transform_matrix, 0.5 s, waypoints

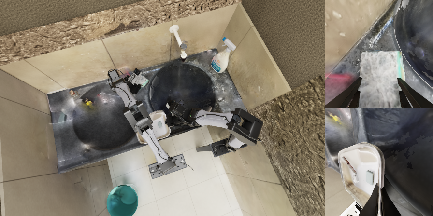R 241 116 33, 16 55 -82, -5 -82 -57, 4. L 553 215 15, 35 -56 -75, -84 -54 0, 67. Camera 69 201 1025, 26 -9 -96, -31 -95 0
right matrix: 0.985 -0.047 0.164 0.241 -0.132 -0.823 0.553 0.116 0.109 -0.566 -0.817 0.033; gripper: 0.004
left matrix: 0.406 -0.844 0.352 0.553 -0.632 -0.537 -0.560 0.215 0.661 0.005 -0.751 0.015; gripper: 0.067

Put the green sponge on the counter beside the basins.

right matrix: 0.978 -0.039 0.206 0.252 -0.149 -0.820 0.552 0.119 0.147 -0.570 -0.808 0.025; gripper: 0.000
left matrix: 0.406 -0.844 0.351 0.553 -0.632 -0.537 -0.560 0.215 0.661 0.005 -0.751 0.015; gripper: 0.055
